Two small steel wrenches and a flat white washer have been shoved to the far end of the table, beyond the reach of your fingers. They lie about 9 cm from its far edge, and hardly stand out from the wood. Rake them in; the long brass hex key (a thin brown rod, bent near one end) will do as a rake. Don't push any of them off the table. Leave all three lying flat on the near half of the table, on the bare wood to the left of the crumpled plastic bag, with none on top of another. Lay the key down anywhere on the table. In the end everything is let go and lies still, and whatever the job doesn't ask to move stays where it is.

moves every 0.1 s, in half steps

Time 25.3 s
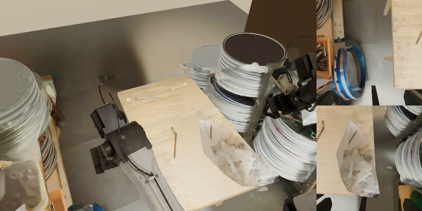C545 R601657405482587545593500536092 L472660357483588544593500536092

R479512498506504500493
R458526497510508501492
R439536490514514503488
R438538485517520506492
R444536485517526506500
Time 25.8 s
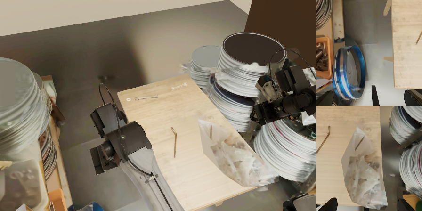C545 R590663405481583552592498538078 L472660357483588544593500536092

R449538488517528506492
R448540493518530504492
R449540494518532504500
R472526497514528503500
R475524500517530503492
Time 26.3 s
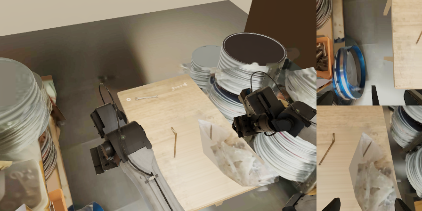C545 R575673402484576563596496529068 L472660357483588544593500536092

R460526503521528504492
R445538498521528504500
R469532503516526502500
R470530504517526503493
R460528503523526506493
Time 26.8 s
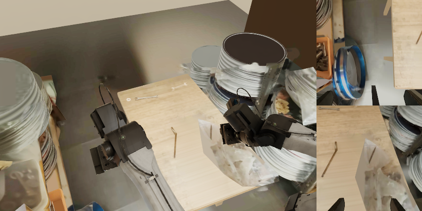C545 R563679401489568572598495520058 L472660357483588544593500536092

R443538500523524506500
R466532500516522502500
R467528501518524502492
R456524501523524506492
R441534500525524506500
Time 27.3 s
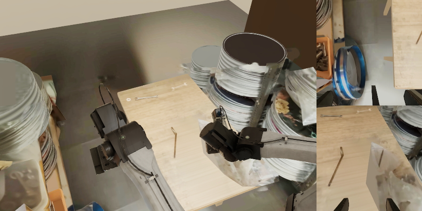C545 R551688399495560580599494511049 L472660357483588544593500536092

R462524501521520504500
R462518504523520509492
R450512504525522512492
R435526499525522509500
R449510502521518510500
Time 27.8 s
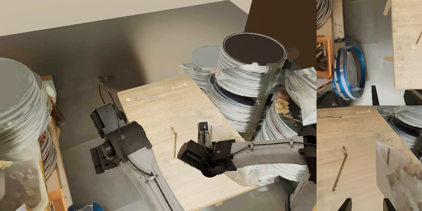C545 R540699398503553585600491502042 L472660357483588544593500536092

R448500504523516514492
R438498505525516517492
R426512502525514514500
R431524498523514511500
R438518500518512513500
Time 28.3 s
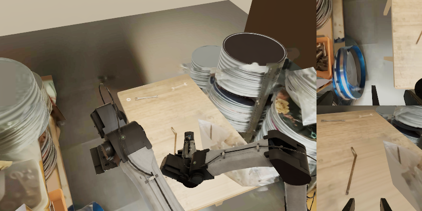C545 R529707397507545589600493496034 L472660357483588544593500536092

R445510501517512514500
R453504501515510513500
R459502501514508511500
R466500500513506510500
R470498501513504507500
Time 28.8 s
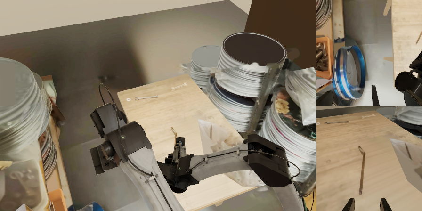C545 R522711397509541591600496492034 L472660357483588544593500536092

R473496501511504506500
R475496500511504506500
R476496498510504507500
R476498498510504507500
R477496500508504506500
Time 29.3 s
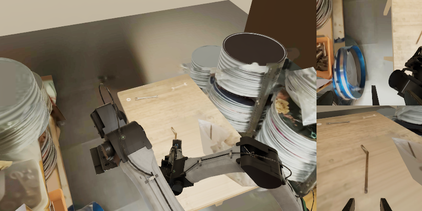C545 R519713397510539591599497490034 L472660357483588544593500536092

R482494501508502506500
R486490500508502506500
R489488500507502504500
R489488500507502504500
R487488501507500504500
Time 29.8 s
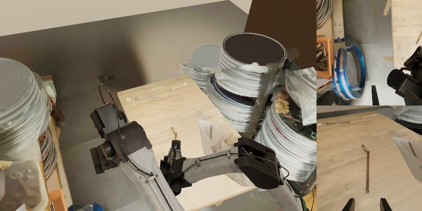C545 R518714397510539592599498490034 L472660357483588544593500536092

R489488500507500504500
R492490500507500501500
R492490500507500501500
R492490500507500501500
R492490500507500501500
R492490500507500501500
R492490500507500501500
R492490500507500501500
R492494500
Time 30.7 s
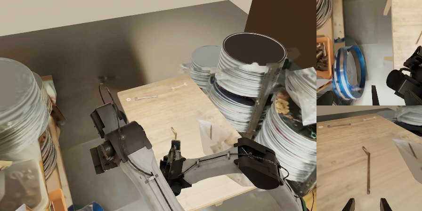C545 R518713397510537592599499490034 L472660357483588544593500536092

R494496500
R496496501
R496496501
R496496501
R496496501
R496498501
R496498501
R496498501
R496498501
R496498501
hold
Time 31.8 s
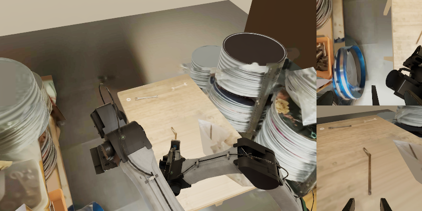C545 R517712397510536593599499490034 L472660357483588544593500536092

hold
hold
hold
R504514518497500500500
R510530535496500501500
R522550551492500494500
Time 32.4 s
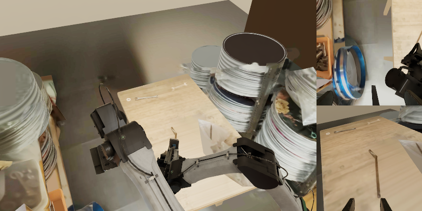C545 R514713400507535594599508490034 L472660357483588544593500536092

R543572564485500484500
R542568554485498481500
R536574540485496481500
R528576526486494483500
R527574519486494483500
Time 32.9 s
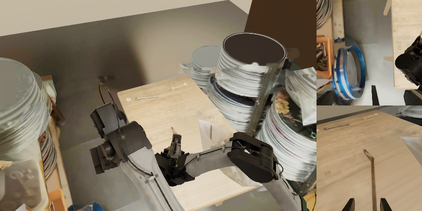C545 R517722410508538592599507489034 L472660357483588544593500536092

R528570512487496484500
R524560504490498487500
R520554500490498490500
R521550499492498491500
R520540500492498491500
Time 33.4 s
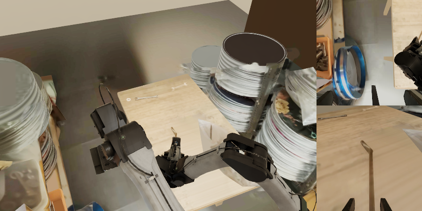C545 R518728411508539592599504489034 L472660357483588544593500536092

R521538499492498491500
R521540499493500493500
R521542499493500493500
R523544500493500493500
R521540499493500493500
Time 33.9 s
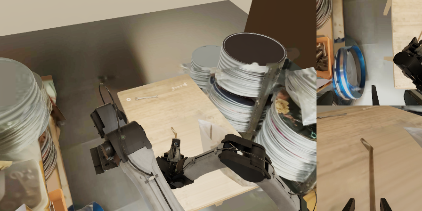C545 R518730412508538592599504489034 L472660357483588544593500536092

R523540497492498491500
R524540496489498491500
R524540496489498491500
R524540496489498491466
R524540496489498491466
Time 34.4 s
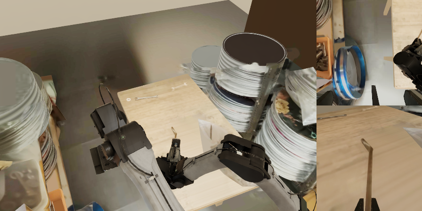C545 R518730412508538592599505489011 L472660357483588544593500536092

R524538496489498491489
R524538496489498491491
R524540496489498491491
R524538496489498491491
R524540496489498491491
R524538496489498491491
R524540496489498491491
R524538496489498491491
R524538496489498491491
R524540496489498491491
R524538496489498491491
R524540496489498491491
R524540496489498491491
R524538496489498491491
R524538496489498491491
R524540496489498491491
R524538496489498491491
R524538496489498491491
R524540496489498491491
R524538496489498491491
R524538496489498491491
R524538496489498491491
R523538495489498491491
R524540496489498491491
R523538495489498491491
R521512502489494483491
R520488509492490474491
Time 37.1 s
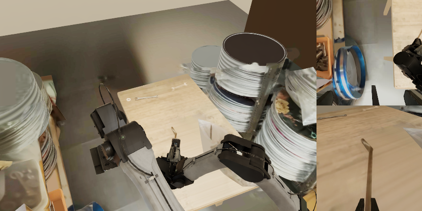C545 R518730412509537592599503490010 L472660357483588544593500536092

R515446521495484463491
R512406530498480458491
R504376541502478456491
R497358545507476456491
R493374552509474455491
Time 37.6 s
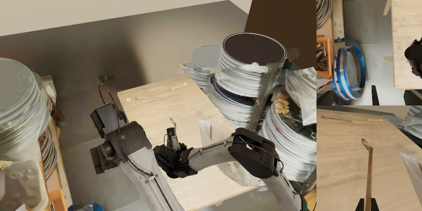C545 R519720417508537593598479500010 L472660357483588544593500536092

R490392558509472452491
R487410564509472449491
R484418566509472449491
R480426571510472451491
R478438572510470451491
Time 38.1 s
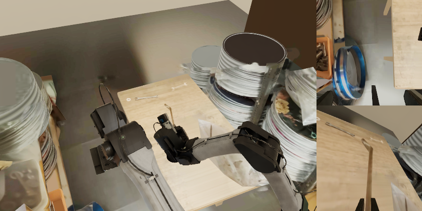C545 R517707431503528596585450512010 L472660357483588544593500536092

R480454571507470448491
R480472571506470443491
R477480571506470443491
R474480571508468445491
R473474572507468448491
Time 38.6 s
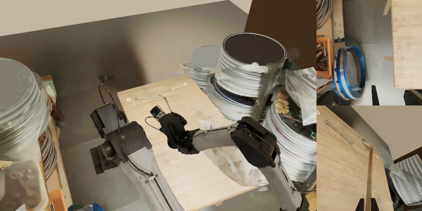C545 R516705444498525597565427520010 L472660357483588544593500536092

R470470572509468449491
R470468572510468451491
R470468572510468453491
R471470570510468453491
R471468570510466453491
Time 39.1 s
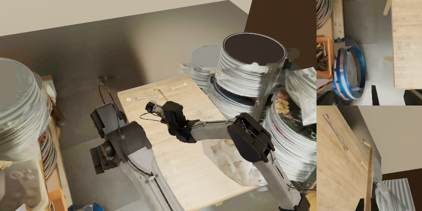C545 R512703460489523597532409525010 L472660357483588544593500536092

R471470570510466453491
R470470569512466452491
R470472569512466452491
R470472566510466453491
R476474544507474468491
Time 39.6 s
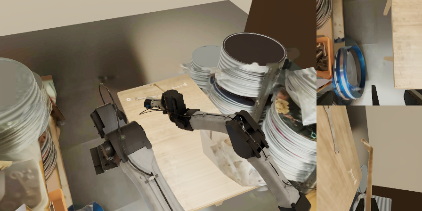C545 R510702475481525595499403525010 L472660357483588544593500536092

R474486531509478475491
R472500522509480480491
R470510521506480483491
R480508517504486487491
R486500511503490494491
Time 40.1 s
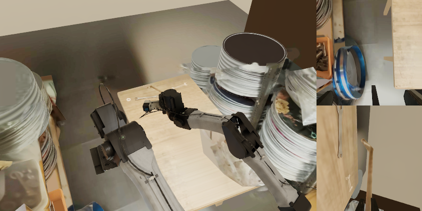C545 R506707478476526594483404522010 L472660357483588544593500536092

R490490507504492501491
R490488504504494504491
R489492503504494504491
R490500501503496503491
R489506500
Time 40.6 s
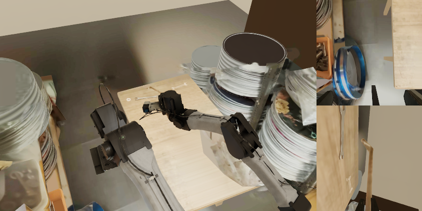C545 R506708478475525594483404521010 L472660357483588544593500536092

R489504500
R489496500501496504491
R489488500501494504491
R490482501503494506491
R490480501503496506491
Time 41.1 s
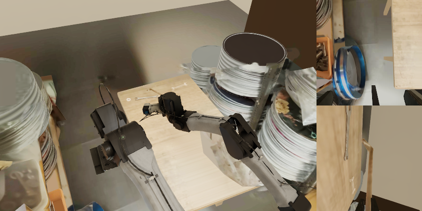C545 R506711479475526593482404522010 L472660357483588544593500536092

R490482499504496504491
R490482499504496504491
R492484500501496504491
R492486500
R492486500501494504491
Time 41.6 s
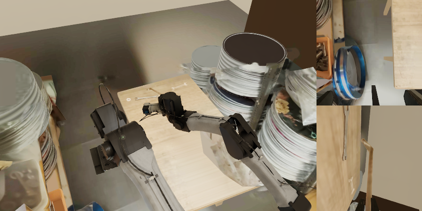C545 R506710479475525594483404521010 L472660357483588544593500536092

R490486499501494504491
R490486499501496504491
R490486499
R492486500
R492484500501496504491
R492486500501494504491
R492486500501494504491
R490486499501496504491
R490486499
R492486500
R492486500501496504491
R492486500501494504491
R492486500501494504491
R490486499501496504491
R490486499
R492486500
R483504508501490501491
R473524518500486497491
R473546515501486499491
R483556511501490499491
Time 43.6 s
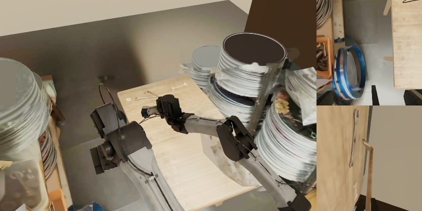C545 R503717480473525593481404521010 L472660357483588544593500536092

R491554508501492501491
R493556507500494500491
R499558496497494497491
R506558483494494494491
R514552463489492491491
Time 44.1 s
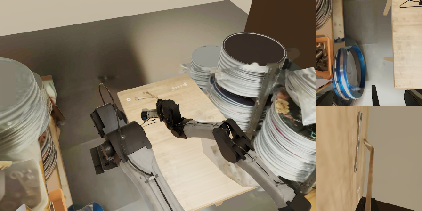C545 R502720481471520594485402516010 L472660357483588544593500536092

R519544448486492489491
R523522429485490487491
R526508418485490487491
R515510429486490489491
R510508425486488491491
